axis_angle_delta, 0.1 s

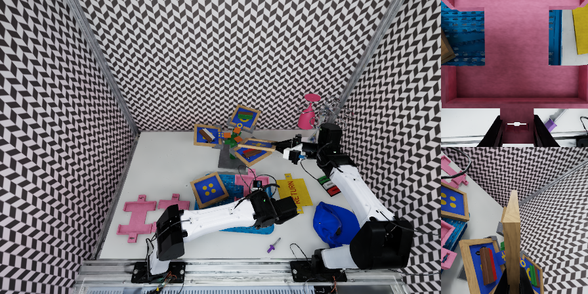R 363 -140 324, 32 93 -17, 58 -6 81, 9. L 168 -58 163, 40 0 -92, -8 -100 -3, 32. Camera -107 58 905, 63 1 -78, -1 -100 -1

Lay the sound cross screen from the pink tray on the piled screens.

right position: -1.4 0.4 -0.5; rotation: -0.50 -0.83 0.24 4.0; gripper: 0.0
left position: 0.0 0.0 0.0; gripper: 0.0
